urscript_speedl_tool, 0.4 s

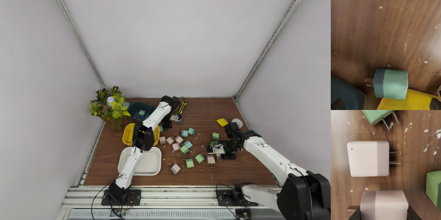R 318 735 256, -13 99 3, 1 -3 100, 45. L -27 735 477, -22 97 6, 26 12 -96, 88. Camera 799, -1 77 64, 100 2 0

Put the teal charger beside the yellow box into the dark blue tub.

speedl(in_tool([0.009, 0.008, 0.018, -0.02, 0.02, 0.01]), a=5) # right
rq_move(178) # right
speedl(in_tool([0.003, -0.012, 0.004, 0.06, 0.06, -0.04]), a=5) # left
rq_move(10) # left
